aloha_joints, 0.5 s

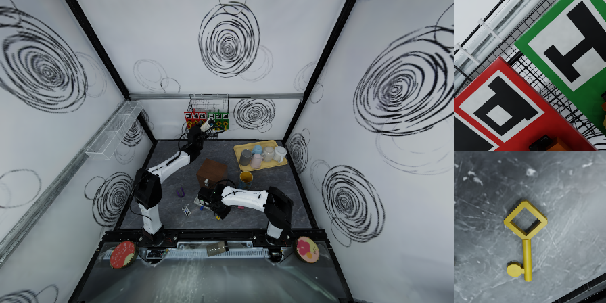R joints 67 98 69 -62 -1 107, 114 -27 83, 0 1 -100, -64 -77 0, 46. L joints -29 111 92 18 -28 45, 552 85 352, 100 -2 0, -1 -71 -71, 26. Camera -121 -57 892, 64 -1 -77, -1 -100 1
[-0.510, 1.937, 1.610, 0.320, -0.494, 0.782, 0.27, 1.168, 1.702, 1.210, -1.079, -0.014, 1.870, 0.48]

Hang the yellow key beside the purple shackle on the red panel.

[-0.505, 1.961, 1.616, 0.316, -0.489, 0.779, 0.15, 1.168, 1.702, 1.210, -1.079, -0.014, 1.870, 0.48]
